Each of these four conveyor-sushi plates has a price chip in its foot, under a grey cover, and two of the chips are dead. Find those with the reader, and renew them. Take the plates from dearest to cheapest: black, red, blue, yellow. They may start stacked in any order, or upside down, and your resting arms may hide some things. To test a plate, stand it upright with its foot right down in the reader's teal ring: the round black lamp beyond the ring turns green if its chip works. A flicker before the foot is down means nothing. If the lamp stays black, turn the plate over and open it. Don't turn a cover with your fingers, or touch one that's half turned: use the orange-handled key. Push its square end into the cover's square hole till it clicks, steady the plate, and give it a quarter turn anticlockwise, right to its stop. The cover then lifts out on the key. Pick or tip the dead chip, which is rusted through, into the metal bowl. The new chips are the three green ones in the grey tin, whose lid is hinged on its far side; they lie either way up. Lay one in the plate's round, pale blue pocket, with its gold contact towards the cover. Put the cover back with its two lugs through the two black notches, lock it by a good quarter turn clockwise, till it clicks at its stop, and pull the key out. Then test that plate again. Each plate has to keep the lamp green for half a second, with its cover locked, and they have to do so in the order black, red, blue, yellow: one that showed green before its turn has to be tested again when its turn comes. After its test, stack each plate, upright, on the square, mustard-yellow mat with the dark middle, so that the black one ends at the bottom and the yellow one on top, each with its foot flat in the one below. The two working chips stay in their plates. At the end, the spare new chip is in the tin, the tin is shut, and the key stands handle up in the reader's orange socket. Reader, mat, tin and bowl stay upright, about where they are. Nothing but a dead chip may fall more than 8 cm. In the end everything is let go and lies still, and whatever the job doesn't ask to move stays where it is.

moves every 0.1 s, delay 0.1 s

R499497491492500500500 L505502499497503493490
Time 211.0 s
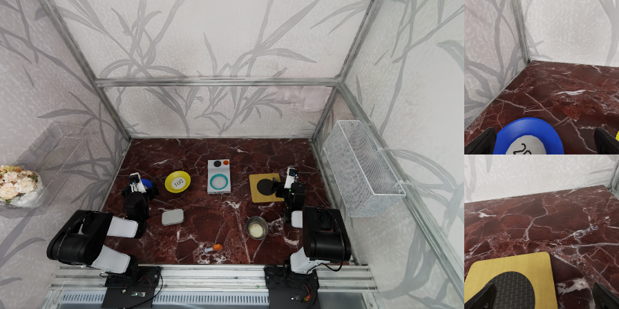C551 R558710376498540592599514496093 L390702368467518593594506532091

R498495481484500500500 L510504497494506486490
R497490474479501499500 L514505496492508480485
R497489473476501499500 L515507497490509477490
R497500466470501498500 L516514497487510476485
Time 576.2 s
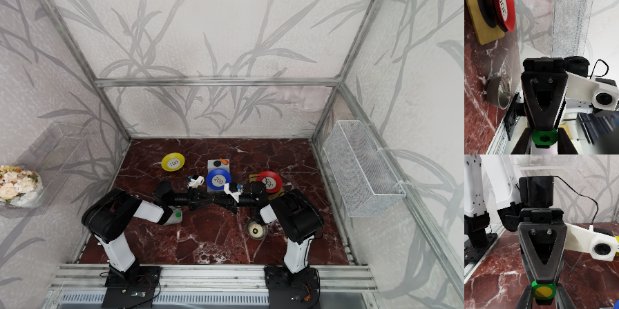C551 R476691340400502502502505600023 L479693339600500499500400503023

R500498499501500500495
R500498499501500500506
hold
hold
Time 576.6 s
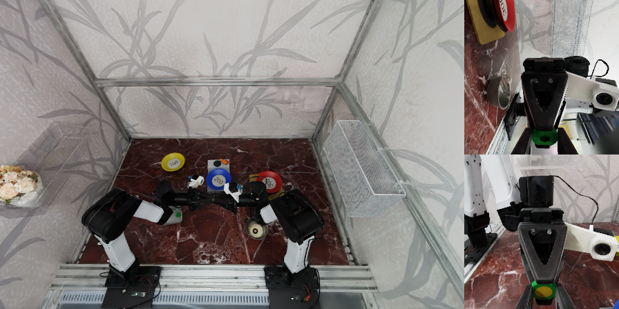C551 R476691340400502502502505600023 L479693339600500499500400503023

hold
hold
hold
hold
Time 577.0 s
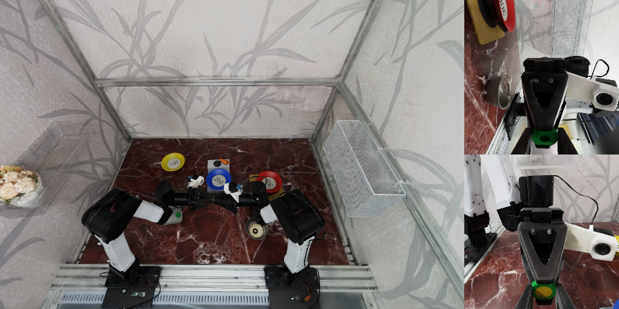C551 R476691340400503503503504600023 L479693339600500499500400503023

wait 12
L500500500500500500515
L500500500500500500515
L500500500500500500510
R501504502
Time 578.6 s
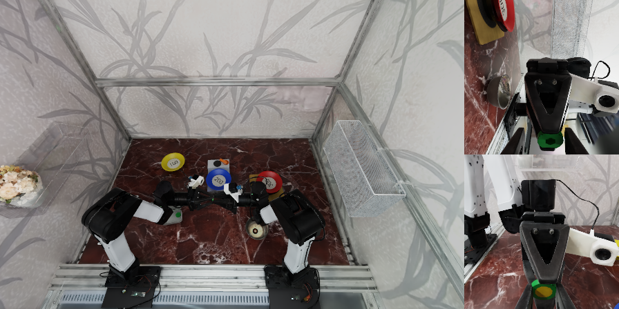C551 R476690340400501502502501600023 L479693339600500499500400503037

R501505502
R501505502
R501505502
R501505502
R501505502
R500504501
R500504501
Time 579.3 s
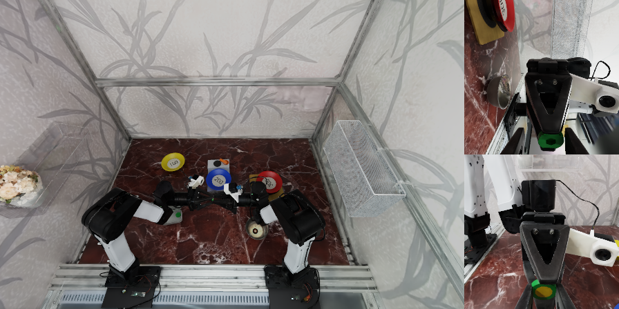C551 R476690340400502502502503600023 L479693339600500499500400503037

R500503501
R500502501
R500502501
L489500500
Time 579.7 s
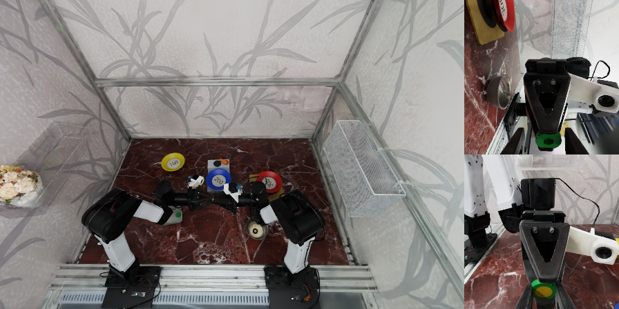C551 R476691340400502502502503600023 L479693339600500499500400503037

L479500500
L471500499
L468500496
R493505497496502494500 L469497493498496501500
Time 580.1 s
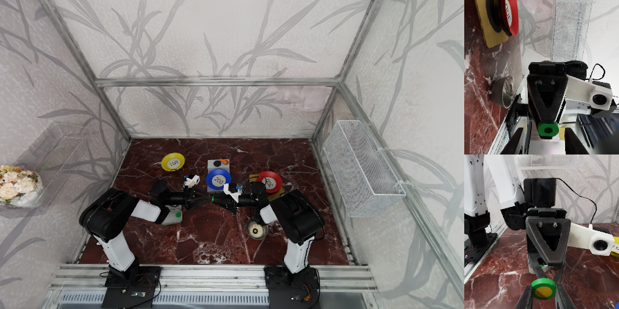C551 R476691340400502502502504600023 L472694342600500502500400505037

R487512493493504487500 L470496492494490503500
R482515490490505481500 L470496492490485505500
R479514489490506478500 L470500497488481506500
R481519492489507476500 L470507501485478508500
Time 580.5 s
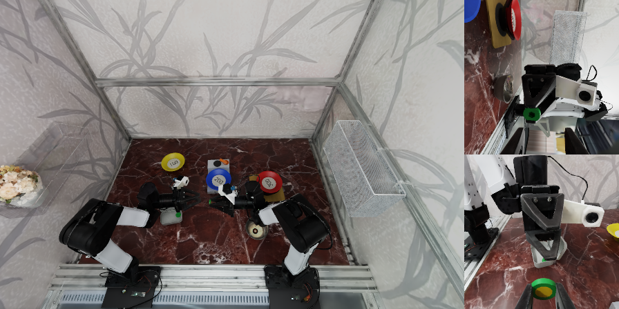C551 R470694336402518503506513599023 L461689340598503517502401510037

R484526492487509474500 L469514502482477508500
R486528491490507472500 L469516502480477509500
R486526490494504471500 L469518502479477509500
R487521490498501471500 L468520501479477510500
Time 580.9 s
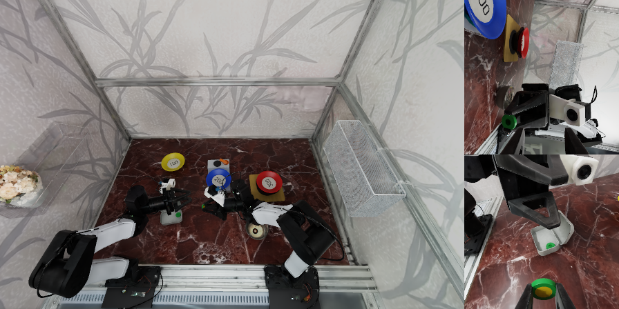C551 R463701334410544504515521597023 L452687341591512539504403522037

R489520489500499470500 L466523500478477511500
R491524488499498469500 L463524499478477512500
R493529487498498468500 L462522500478478513500
R494532485498498468500 L463517500480478513500
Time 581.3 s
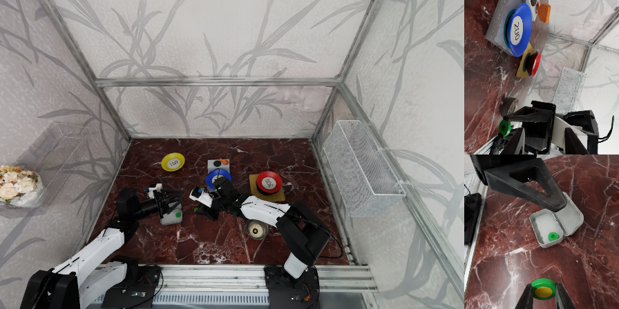C551 R457706332425566502517517597023 L442689342578529555506408539037

R495530484499497468500 L464515499480479513500
R496525486501495469500 L463516497480479513500
R498520488503493470500 L462515497480479513500
R501518489504491471500 L461514496481479514500
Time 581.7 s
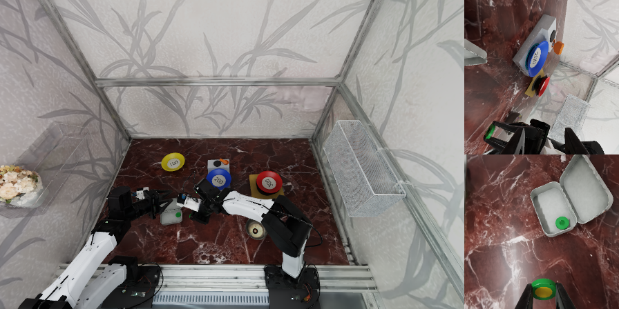C551 R451712329446584499515512598023 L431690343561546564506416555037

R503517488504489471500 L461512495482479514500
R504517487504488471500 L462511495482480516500
R505517487504487471500 L463510495482481517500
R506516486504487471500 L463510494481481517500
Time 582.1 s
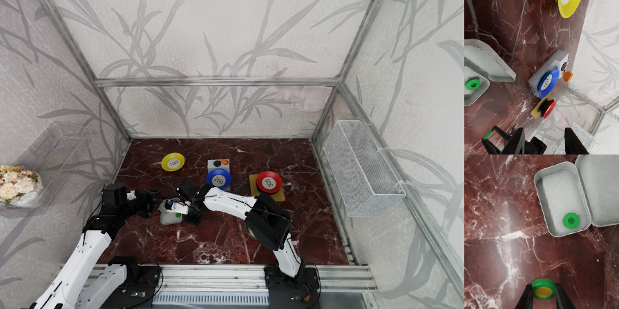C551 R448716327465594498508505600023 L423690343543561566506425566037

R506516486504487470500 L462511493481481517500
R507514486504488471500 L464512492482482516500
R510512487503489474500 L467510492483484514500
R514510487502491476500 L472509492486487512500
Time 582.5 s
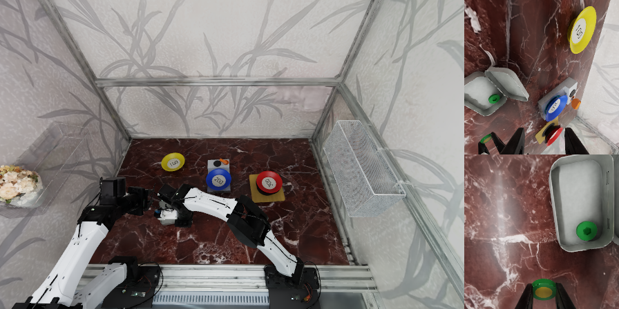C551 R443720324489599499496500600023 L412692344521577561505437578037

R516506490501493482500 L479507492489490509500
R515503492500495487500 L482506492491491507500
R515501493500497491500 L484505493492492506500
R511500494500497494500 L485504495492492506500
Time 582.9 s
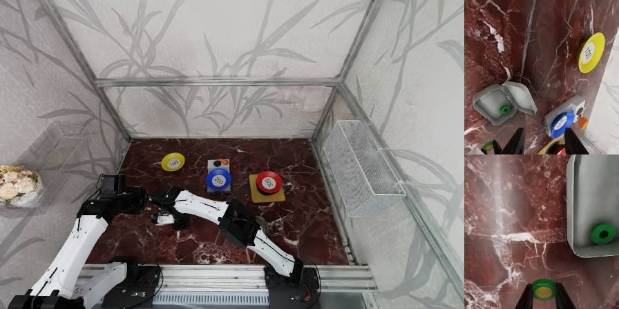C551 R445721324498600500493500600023 L408692343512582557503443582037

R507500495500498495500 L485503495493493506500
R506500495499498496500 L485503495493493506500
R505500495499498497500 L485503495493493506500
R503501496 L488502495494494505500
